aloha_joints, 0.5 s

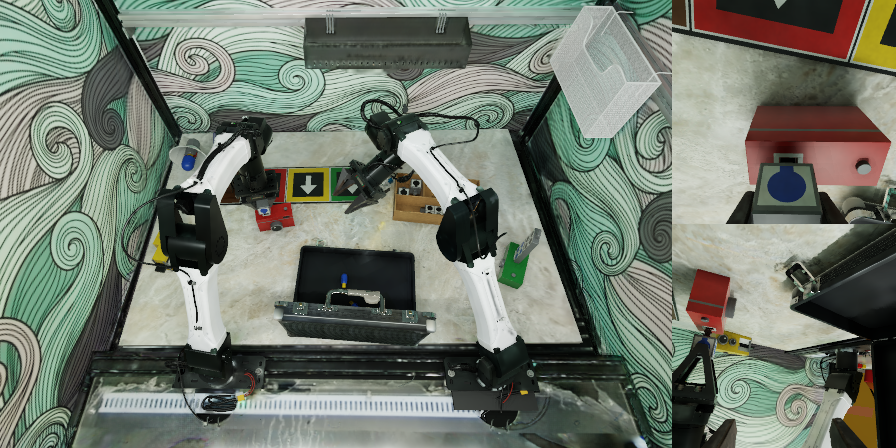R joints 26 140 139 -86 -50 84, 369 25 162, -31 70 -64, -86 -49 -12, 51. L joints -9 121 109 -78 -1 -21, 403 240 103, -1 1 -100, 19 -98 -1, 33. Camera -136 26 888, 52 2 -85, 1 -100 -2
[-0.162, 2.118, 1.906, -1.363, -0.018, -0.375, 0.36, 0.455, 2.440, 2.427, -1.503, -0.875, 1.471, 0.56]

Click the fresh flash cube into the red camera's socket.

[-0.167, 2.115, 1.865, -1.317, -0.022, -0.380, 0.18, 0.455, 2.440, 2.427, -1.503, -0.875, 1.471, 0.57]
